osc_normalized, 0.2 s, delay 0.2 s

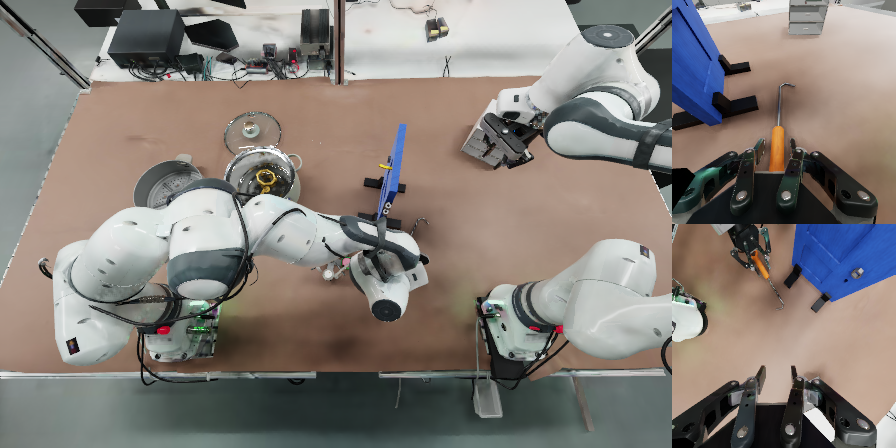R 383 -418 281, 0 0 -100, 86 51 0, 40. L 177 -203 14, 58 -33 -74, -49 -87 0, 43. Camera -51 22 935, 35 1 -94, 0 -100 -1

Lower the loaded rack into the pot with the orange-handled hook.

[0.000, 0.000, 0.000, 0.000, 0.000, 0.000, 0.06, 0.000, 0.000, 0.000, 0.000, 0.000, 0.000, -0.01]
